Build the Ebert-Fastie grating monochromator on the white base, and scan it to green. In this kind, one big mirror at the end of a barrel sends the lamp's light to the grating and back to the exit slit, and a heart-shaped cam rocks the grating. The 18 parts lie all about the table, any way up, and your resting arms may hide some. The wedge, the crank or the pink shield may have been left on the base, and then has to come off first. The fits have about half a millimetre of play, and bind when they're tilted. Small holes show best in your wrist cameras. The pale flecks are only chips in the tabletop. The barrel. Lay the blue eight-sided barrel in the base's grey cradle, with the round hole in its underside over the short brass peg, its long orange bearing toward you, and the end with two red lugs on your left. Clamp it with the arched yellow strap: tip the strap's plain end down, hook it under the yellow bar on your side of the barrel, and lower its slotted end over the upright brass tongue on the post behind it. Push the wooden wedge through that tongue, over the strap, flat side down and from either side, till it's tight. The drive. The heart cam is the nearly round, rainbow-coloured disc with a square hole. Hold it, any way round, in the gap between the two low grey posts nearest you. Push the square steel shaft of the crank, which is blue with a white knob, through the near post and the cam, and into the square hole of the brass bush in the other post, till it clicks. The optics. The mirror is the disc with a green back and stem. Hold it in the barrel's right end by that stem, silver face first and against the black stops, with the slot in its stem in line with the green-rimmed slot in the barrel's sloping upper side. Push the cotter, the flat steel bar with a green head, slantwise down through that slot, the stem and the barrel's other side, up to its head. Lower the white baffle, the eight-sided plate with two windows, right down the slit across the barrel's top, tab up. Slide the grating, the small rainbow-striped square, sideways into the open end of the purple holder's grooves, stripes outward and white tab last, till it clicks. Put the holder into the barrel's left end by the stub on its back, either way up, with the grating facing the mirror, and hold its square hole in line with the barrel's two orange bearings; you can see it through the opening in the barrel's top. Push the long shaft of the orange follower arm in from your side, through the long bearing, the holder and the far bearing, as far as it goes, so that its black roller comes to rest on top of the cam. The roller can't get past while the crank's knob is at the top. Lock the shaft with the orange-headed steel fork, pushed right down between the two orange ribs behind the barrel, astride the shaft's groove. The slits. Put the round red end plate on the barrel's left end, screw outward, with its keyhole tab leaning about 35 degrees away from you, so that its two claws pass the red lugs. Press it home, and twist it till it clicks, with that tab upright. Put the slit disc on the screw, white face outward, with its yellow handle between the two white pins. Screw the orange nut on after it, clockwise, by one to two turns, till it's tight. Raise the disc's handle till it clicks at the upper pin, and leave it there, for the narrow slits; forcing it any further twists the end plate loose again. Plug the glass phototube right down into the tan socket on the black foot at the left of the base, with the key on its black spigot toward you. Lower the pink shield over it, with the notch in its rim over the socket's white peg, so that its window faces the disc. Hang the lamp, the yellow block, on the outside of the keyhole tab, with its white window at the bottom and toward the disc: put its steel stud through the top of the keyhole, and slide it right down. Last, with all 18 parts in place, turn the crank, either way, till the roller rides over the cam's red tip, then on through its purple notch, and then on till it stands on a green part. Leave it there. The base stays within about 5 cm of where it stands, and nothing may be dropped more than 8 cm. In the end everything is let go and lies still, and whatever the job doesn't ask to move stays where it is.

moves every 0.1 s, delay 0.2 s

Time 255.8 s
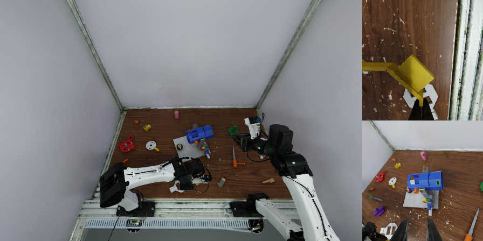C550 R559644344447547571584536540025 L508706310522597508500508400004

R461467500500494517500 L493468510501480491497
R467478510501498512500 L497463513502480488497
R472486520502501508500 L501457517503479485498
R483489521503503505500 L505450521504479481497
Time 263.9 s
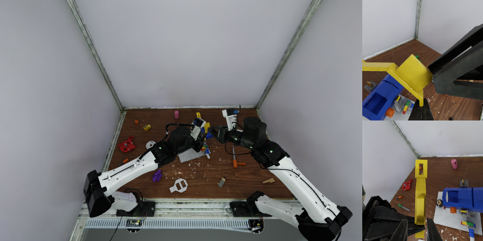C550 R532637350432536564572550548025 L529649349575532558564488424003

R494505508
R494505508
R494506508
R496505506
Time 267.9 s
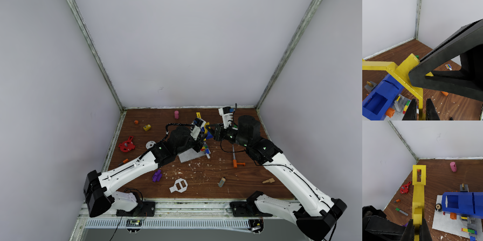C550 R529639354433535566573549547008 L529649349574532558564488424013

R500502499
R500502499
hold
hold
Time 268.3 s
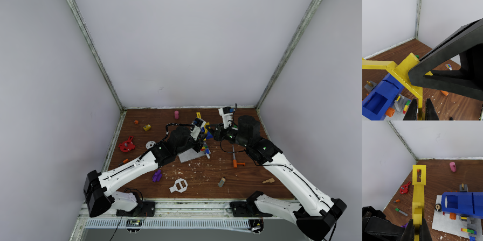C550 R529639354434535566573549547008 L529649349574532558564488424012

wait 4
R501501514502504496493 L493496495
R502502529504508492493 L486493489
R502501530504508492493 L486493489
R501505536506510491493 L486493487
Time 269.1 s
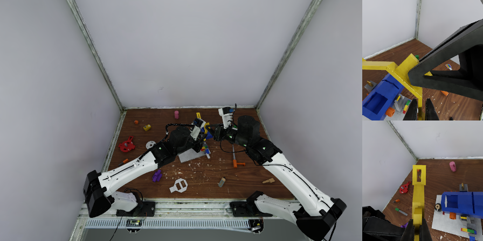C550 R529640355434536566574549547008 L528649349574532559565489425012

R501510539508512490493 L488496486
R500510541509512490493 L487503485498502503500
R499514543509513489493 L483509491495502503500
R498517542509513488493 L480513497494502503500
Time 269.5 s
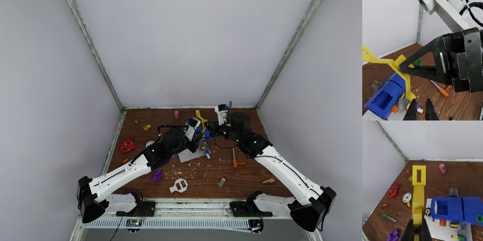C550 R528645365443540572581541541008 L523644347574528561566489425012

R497518539509512489493 L479516501493502502500
R497522536509512488493 L481526511491502501500
R498526533509512488493 L485535515490503499500
R499530531508512488493 L488539519490504498500
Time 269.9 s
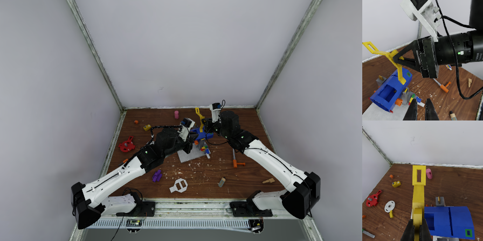C550 R527652377456542579589530534008 L516645347574530560565486425012

R500530525507511489493 L491537519492504496500
R502526520507510490493 L493532519493505494500
R502523515506509491493 L493532519494505493500
R502514511505507493493 L497521513496505494500
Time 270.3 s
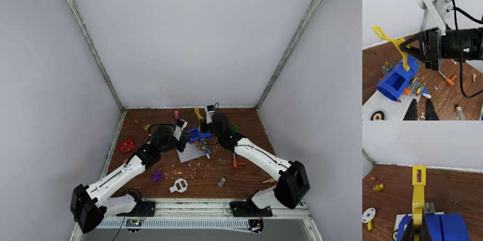C550 R527663384468542585594519527008 L509658353574535557566479428012

R502513507504506494493 L497521510496505494500
R503514502504505495493 L495522511497505493500
R503518500503505495493 L489531514496504493500
R502515500502504495493 L492526511496503495500
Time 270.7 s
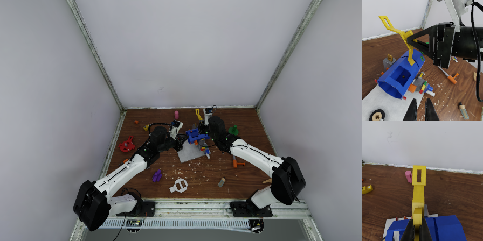C550 R527668387474540588597513522008 L506667358577535554563472428012

R503512496502503496493 L494525508497503495500
R504513491502502497493 L494523507498504493500
R505517487501502497493 L490531508497503493500
R505509488 L492527507497502495500
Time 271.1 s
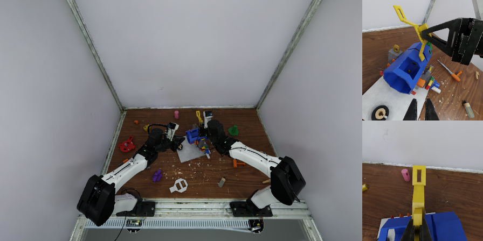C550 R528673385477539589597510520008 L502677362578534552562466429012

R504500494 L498520503499503496500
R502495498503502500493 L502513502501503496500
R501493500 L501516502501503496500
R501493500 L499518502499502497500
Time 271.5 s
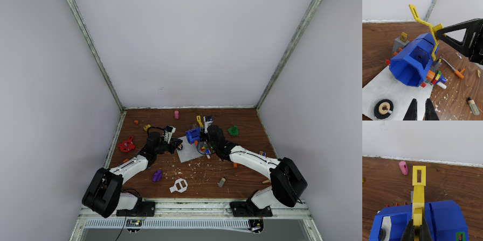C550 R529678382478541589598509520008 L498687363580533551560461430012

R501494499 L499514501499502498500
R502495499 L500509501
R502495499 L501509501
R502495499 L500512501499501498500
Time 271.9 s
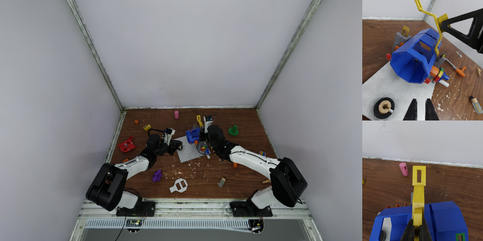C550 R529678382478540589598509520008 L498691363581531550559460430012

R502495499 L499514501
R501495499 L499513501
R502495499 L500509501
R502495499 L500505501
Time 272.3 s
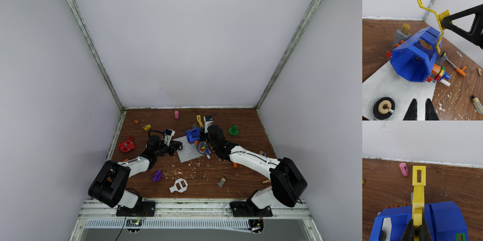C550 R529678382478540589598509520008 L498694363581530550558460429012

R501495499 L500504501
R501495499 L500505500
R501495499 L500506500
R501495499 L500507500497501500500
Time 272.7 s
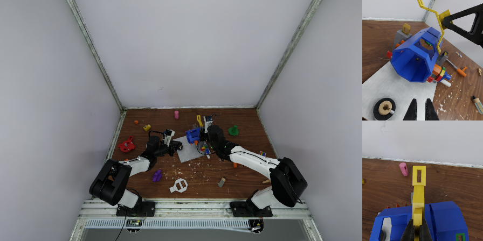C550 R529678382478540589598509520008 L498694364582529550558460429012

R502495499 L500507500497501500500
R501495499 L500507500497501500500
R501496499 L500507500497501500500
R501498500 L500507500497500500500
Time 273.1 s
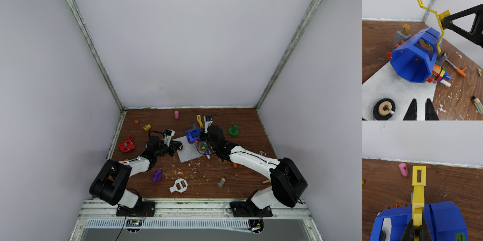C550 R529677382479539589598509519008 L498694364582529550558460429012

L500507500497500500500
L500507500
L500507500
L500507500
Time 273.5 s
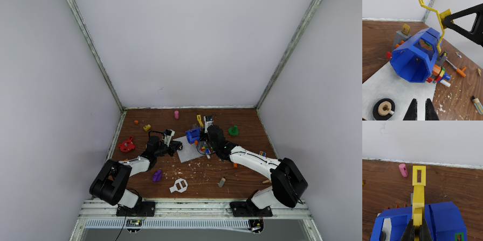C550 R529677382479539590598509519008 L498694364582528550558460429012

L500507500
L500506500
L499506500
L499505500
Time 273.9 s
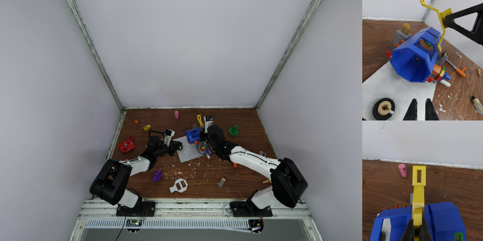C550 R530677382480539590598509519008 L498695364582529550558459429012

L500505500
L500505500
L500505500
L500505500
L499505500
L500504500
L499503500
L499502500
L500502500
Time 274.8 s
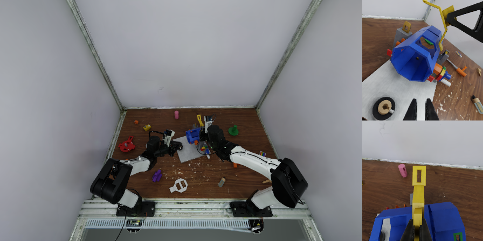C550 R530677382480539590598508519008 L498696364582530550558459430012

L500502500
L500502500
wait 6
R498498499502501499493
R497497499504502499493
R498501498501501499493
R501506498498501498493
R504509498497501498493
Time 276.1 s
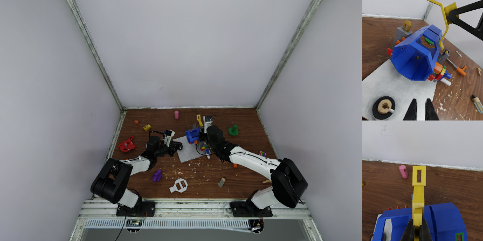C550 R528676382480537591598508519008 L498696364582530549558458430012

R503509498497501498493
R503508499497501498493
R503507499497501498493
R503507499497501499493
